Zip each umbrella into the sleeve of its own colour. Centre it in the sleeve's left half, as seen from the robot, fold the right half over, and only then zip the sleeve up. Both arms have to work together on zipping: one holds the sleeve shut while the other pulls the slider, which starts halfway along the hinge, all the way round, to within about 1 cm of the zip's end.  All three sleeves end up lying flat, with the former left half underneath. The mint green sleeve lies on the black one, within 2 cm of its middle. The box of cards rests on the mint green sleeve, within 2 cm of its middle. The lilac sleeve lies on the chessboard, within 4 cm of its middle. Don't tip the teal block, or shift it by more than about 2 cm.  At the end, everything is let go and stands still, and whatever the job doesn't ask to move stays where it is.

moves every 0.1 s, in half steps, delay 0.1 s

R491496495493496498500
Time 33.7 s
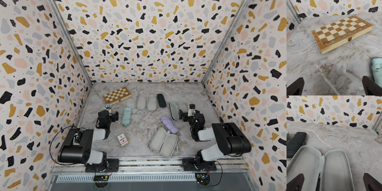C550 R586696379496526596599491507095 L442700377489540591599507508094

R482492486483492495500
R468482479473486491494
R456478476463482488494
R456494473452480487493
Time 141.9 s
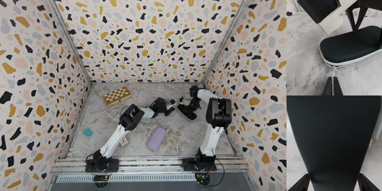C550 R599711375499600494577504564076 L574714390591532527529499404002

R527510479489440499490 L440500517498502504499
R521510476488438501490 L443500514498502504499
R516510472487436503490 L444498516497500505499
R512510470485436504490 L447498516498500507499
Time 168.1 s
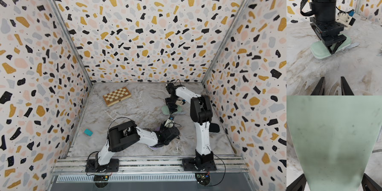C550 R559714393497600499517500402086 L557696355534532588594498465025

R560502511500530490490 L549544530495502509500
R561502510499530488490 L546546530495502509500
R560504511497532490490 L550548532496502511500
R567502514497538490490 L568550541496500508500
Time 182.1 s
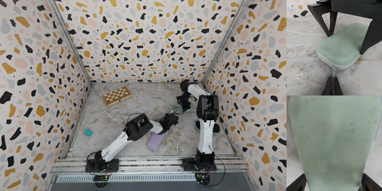C550 R586713398502600496526496404086 L574715382552530580585497447003

R538512490493430491490 L459502529497504512498
R535512493493428491490 L455502530497504512499
R532512492494428492490 L449502535498504514499
R531512494492428493490 L446500538498502514499
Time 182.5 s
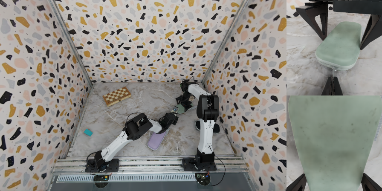C550 R586713396503600495553494416086 L575715381559530575580496440003

R530512497494428492490 L446500535498504514499
R530512499497428492490 L447500529498506514499
R527512499495428494490 L453500521500508513499
R527512499495428494490 L455500523500506513499
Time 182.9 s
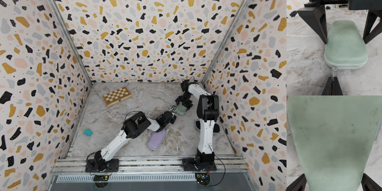C550 R586713395503600495575494434086 L573715382563531571575495434002

R526512497495428494490 L458498528500506513499
R523512494493428495490 L458498533500504513499
R524512491493428495490 L460498536500504513499
R523512490492428496490 L465498533500504513499
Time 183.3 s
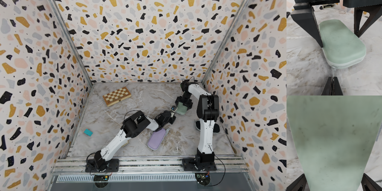C550 R586713394502600495589496454086 L573715381568531566570496429003

R524512489491428495490 L466496534499504511499
R523512487491428495490 L468496538497504510499
R523510487491428495490 L470496539499504508498
R522510486491426495490 L472496542498504507498
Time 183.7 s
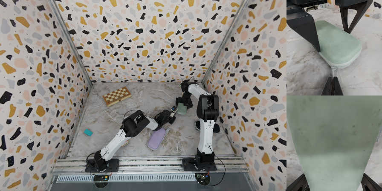C550 R585713393501600495599498484086 L575716380574531560563499423003

R520510484491426495490 L473496549498502507498
R519510482489426496490 L476496554497502505498
R521510481489426496490 L479496560497502502498
R519510482489426496490 L476496567497502502499
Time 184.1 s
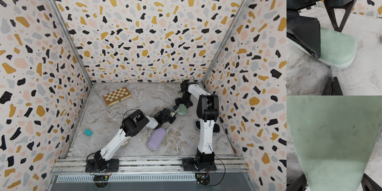C550 R585713392500600494599501512085 L576715380577533554557500418003

R520510484491434495490 L467496574498502501499
R520510484491442495490 L460498575
R520510484492456493490 L452498581
R522510486492466493490 L444498587497494500499
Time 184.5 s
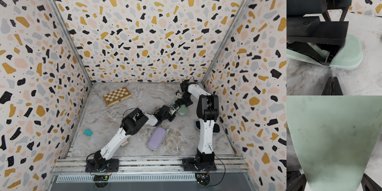C550 R586713391500600494594502535085 L576715383580534549552501415003

R522508486492474493490 L439498594497492500499
R522510486492478493490 L435498599497490500498
R520510484492480493490 L431498603499488498499
R520510484492482493490 L428498605499486498499
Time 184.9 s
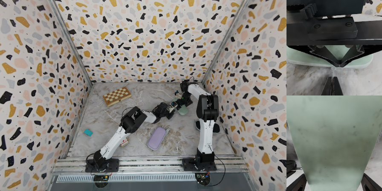C550 R586713391501600494591502542085 L574715388582534546548500413003

R520510484492480493490 L424498608499484498499
R522510483492480493490 L421498610497482500499
R522510483492478493490 L417498614497482500499
R521510481491476495490 L414498614497482500499
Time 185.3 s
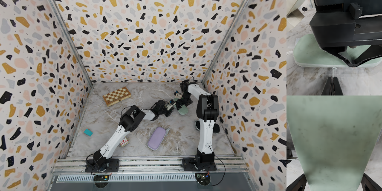C550 R586713391501600495589502546085 L572715393584534543546500411003

R522510483491468495490 L406498607497484500499
R524510481491460495490 L403498599497486500499
R521510478489452496490 L405498583497490500499
R521510478489446499490 L411498568497496500499
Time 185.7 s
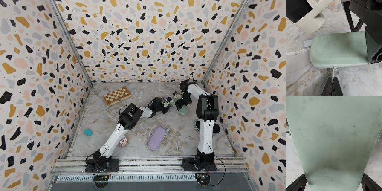C550 R586713391501600495582502557085 L566715400584534543546500411003

R520510477487442500490 L422500543497502500498
R520510477487442500490 L433500522497508500498
R517510476487440503490 L435498511497508500498
R515510473485438504490 L432498508497506502499
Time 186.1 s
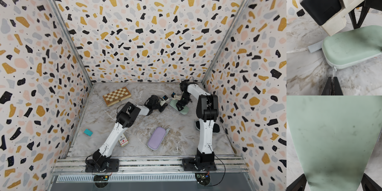C550 R588713391503600495566502576085 L561716402586532539542500409003

R508510468484436505490 L435496508495504504498
R506510465481434508490 L439496510495504504499
R503510462481434508490 L442496510495504504499
R500510462480434510490 L445496505495506504499
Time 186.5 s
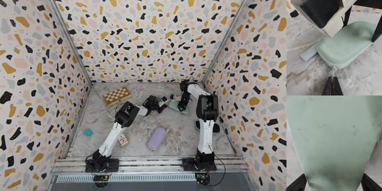C550 R589713392504600496543502590085 L559716399589532533535500406003

R498510458479432512490 L448496505495506504499
R494510457477430513490 L452496504495506504499
R494510457477430513490 L455496505495508504499
R494510454477428513490 L455496507495508504499
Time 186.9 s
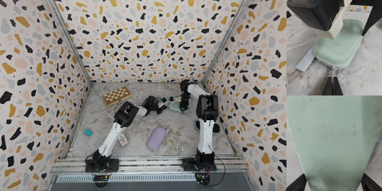C550 R591713393505600497522502598085 L559716395591532527529500404003

R493510452474428513490 L454494513495508504499
R492510451474428513490 L452496517495508504499
R488510446473428514490 L455494523497506505499
R486510443471426515490 L458494528497506505499
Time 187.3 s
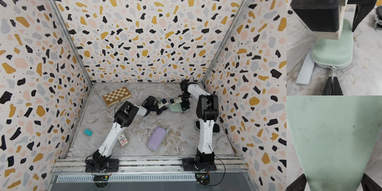C550 R592713394505600499495502600085 L559716392593531520521500402003

R475510439471434518490 L470494539497504505499
R468510436470444521490 L481494543497502505499
R462510436470452521490 L488496543498502504499
R458512434470460521490 L492500539
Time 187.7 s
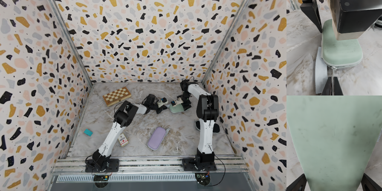C550 R593713395504600498471503596085 L559715394593533516517499402003

R455512433470466521490 L492500535
R455512433470470521490 L493502533
R454512432470472521490 L492502535
R453512430470474521490 L492502535500502500499
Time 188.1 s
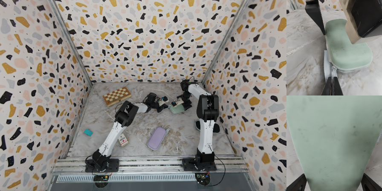C550 R593713395504600498465503594085 L561715396593533515516499401003

R453512430469474522490 L493500533
R452512429469476522490 L488500530
R449512426468474520490 L484500525
R446512425466474522490 L483500524
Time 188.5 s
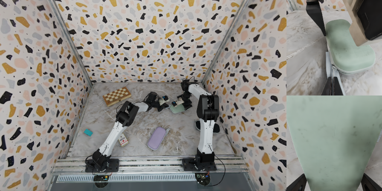C550 R594713396504600500464502593085 L562715398593533513514499401003

R448512424466476522490 L483500524
R446512425466476522490 L483500524
R448512424466476522490 L483500524
R446512425468476520490 L484500522
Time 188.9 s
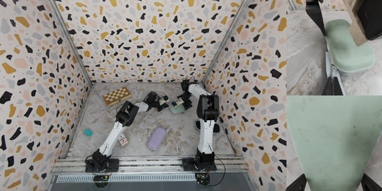C550 R594713396504600500464502593085 L562715398593533512514499401003

R446512425466476522490 L484500522
R446512425466476522490 L484500522
R460508442474482515490 L486500518
R473506463483488511490 L490500513
R485504481491494505490 L493498511500498500514
R497500500498500501490 L495498507500498500508
R493500498 L495498504499500498519
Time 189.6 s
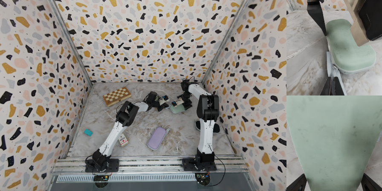C550 R594713396506600500464502593085 L562714400593533515516501401009

R488500497499498506490 L498512484491506502512
R486500496501498507490 L491518466485510504509
R486500496499498506490 L482516458482512504500
R486500496499498506490 L461510457482506504500
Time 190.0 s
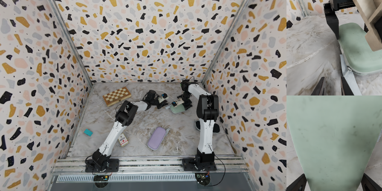C550 R595713396507600499464503593085 L560712405593530522520507402024

R486500496501498507490 L441502454481500505500
R486486496501498507490 L432484462483484501500
R486472496501498507490 L432470472486472498500
R488448494501498507490 L435470475488464497500
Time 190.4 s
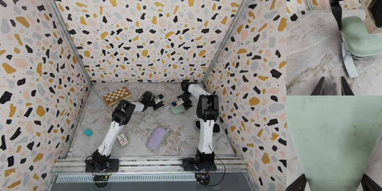C550 R595713396507600499464503593085 L550712403590533528528506404025

R491424492501498507490 L436476479486458496500
R500410480501504512490 L432484482485456497500
R502400470505512516490 L428490486482452496500
R511404453508518519490 L432492488482456496500
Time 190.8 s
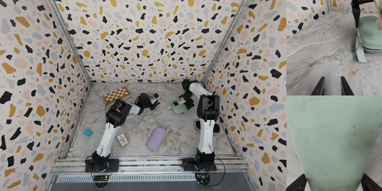C550 R598710394511599495466508594085 L541707404583531547547507412025

R516398442512522521490 L436496487483458495500
R511400443514520522490 L448502482485466497500
R509406447517520522490 L448508480483468498500
R509416447517520522490 L447510478483468498500
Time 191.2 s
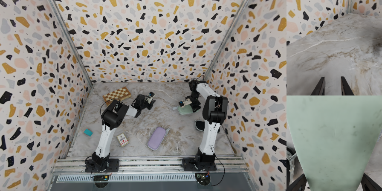C550 R607704385510599491478511597085 L531702406569529566568506427025

R503424452517516522490 L453512476482472499500
R506426452519516524490 L451510477483470498500
R506426452520516522490 L450512476483470498500
R501430456520514522490 L453518473482472499500
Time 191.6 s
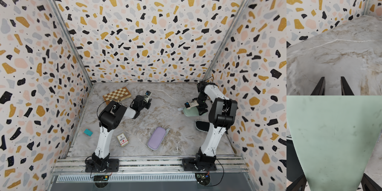C550 R616699374509599489492511599085 L521698408554528580582505443025

R505434455522514521490 L452520474482472499500
R507440454522514521490 L452518474482470499500
R504446456522512521490 L455524472482472499500
R508450458523510520490 L452524471482470499500
